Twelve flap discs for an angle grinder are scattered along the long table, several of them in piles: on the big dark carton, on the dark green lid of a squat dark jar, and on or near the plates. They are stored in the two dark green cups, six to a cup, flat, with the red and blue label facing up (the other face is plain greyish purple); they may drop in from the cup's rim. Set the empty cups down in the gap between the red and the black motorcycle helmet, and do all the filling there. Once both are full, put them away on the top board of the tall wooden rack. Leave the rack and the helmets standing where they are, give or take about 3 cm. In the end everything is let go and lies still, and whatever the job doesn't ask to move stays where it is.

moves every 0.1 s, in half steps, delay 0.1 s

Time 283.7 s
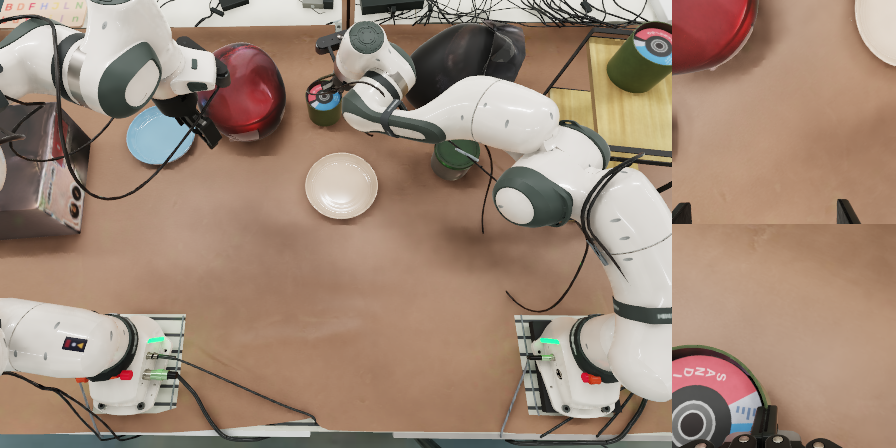C572 R495743429485592536592500539003e587658322 L421689357500600500578500438088e380589249

R504504498
R504504498
R504504498
R504504498
R504504498
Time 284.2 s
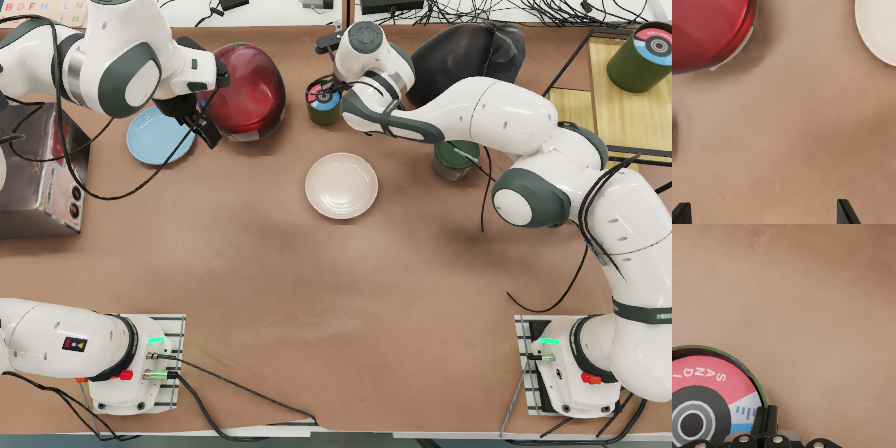C572 R495743429485592536592499539003e587658322 L421689357500600500578500438088e380589249

R504504498
R504504498
R504504498
R504498498
R504492498
R504472498
R505454496
R516418492
R526382490
R556356477500500503497
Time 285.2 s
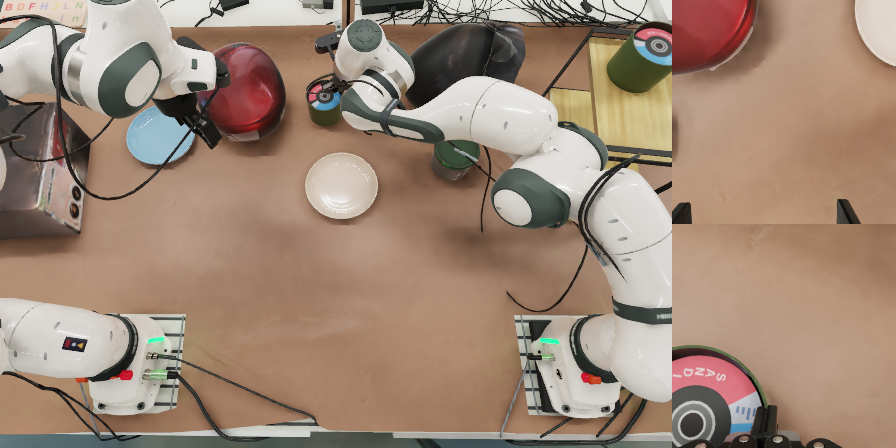C572 R496741429487593535592498538003e588655321 L421689357500600500578500438088e380589249

R553368478
R581364461
R598366449
R576392450501496506497
R588388439499496507497
